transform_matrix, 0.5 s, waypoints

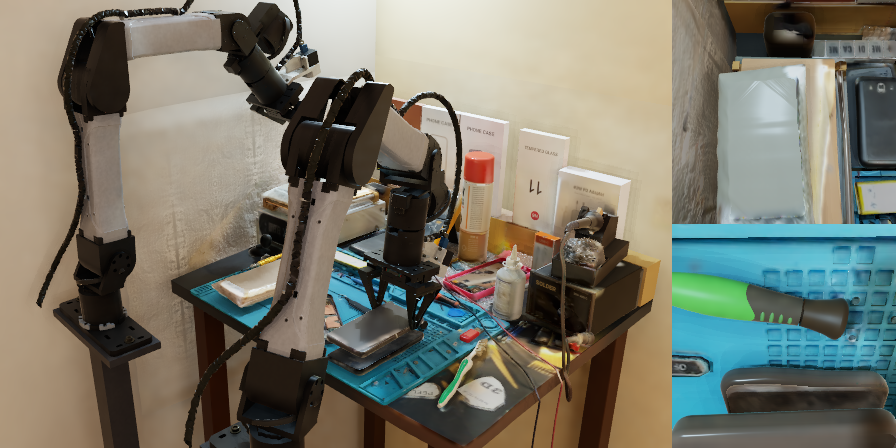R 321 -103 46, -10 2 -99, 5 -100 -2, 74. L 433 272 251, 64 5 -77, 4 -100 -3, 85. Camera -397 -781 592, 61 70 -38, 75 -66 0
right matrix: 0.993 0.055 -0.102 0.321 0.057 -0.998 0.016 -0.103 -0.101 -0.021 -0.995 0.046; gripper: 0.074
left matrix: 0.768 0.042 0.640 0.433 0.015 -0.999 0.048 0.272 0.641 -0.027 -0.767 0.251; gripper: 0.085

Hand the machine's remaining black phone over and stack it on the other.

right matrix: 0.992 0.051 -0.114 0.319 0.051 -0.999 -0.002 -0.108 -0.114 -0.004 -0.993 0.031; gripper: 0.058
left matrix: 0.816 0.082 0.572 0.434 0.070 -0.997 0.044 0.283 0.574 0.004 -0.819 0.240; gripper: 0.086
